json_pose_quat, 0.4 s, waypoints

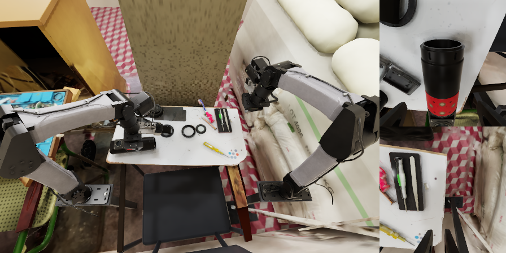R 329 -283 135, 13 2 -99, 6 -100 -1, 16. L 212 207 91, -2 4 -100, -99 -12 1, 90. Camera -88 -1 727, 49 -2 -87, -2 -100 2
{"right": {"position": [0.329, -0.283, 0.135], "rotation": [0.007, -0.997, -0.028, -0.065], "gripper": 0.016}, "left": {"position": [0.212, 0.207, 0.091], "rotation": [0.007, -0.749, 0.662, 0.018], "gripper": 0.090}}

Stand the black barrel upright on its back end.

{"left": {"position": [0.213, 0.206, 0.049], "rotation": [0.040, -0.742, 0.667, 0.043], "gripper": 0.092}}
